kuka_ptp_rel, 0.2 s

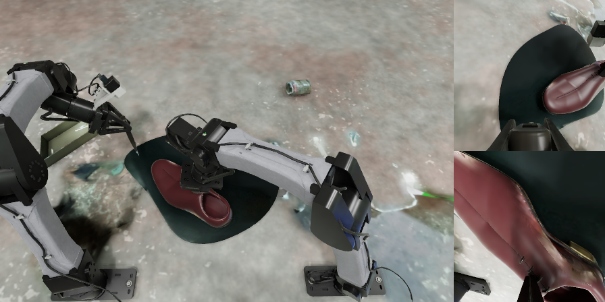R joints 55 121 105 -65 -11 56, 225 64 89, -9 23 -97, -2 -97 -23, 0. L joints 11 122 105 -81 50 72, 400 271 142, 4 -76 -64, -84 -37 39, 31. Camera -4 1 724, 48 -3 -88, -1 -100 2

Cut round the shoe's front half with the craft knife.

L: PTP_REL {A1 0.06, A2 0.09, A3 0.11, A4 -0.11, A5 -0.03, A6 0.27}
L: GRIP(0.0)
